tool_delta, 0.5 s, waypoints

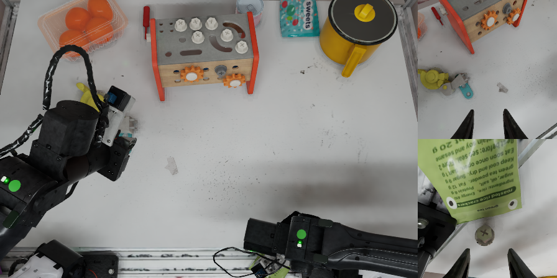R 206 821 61, 22 96 18, -60 -1 80, 43. L -156 648 226, 32 78 54, 86 -1 -50, 32. Camera 876, 1 94 33, 100 -1 0

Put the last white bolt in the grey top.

R503494526501499497501 L500500500500500500499
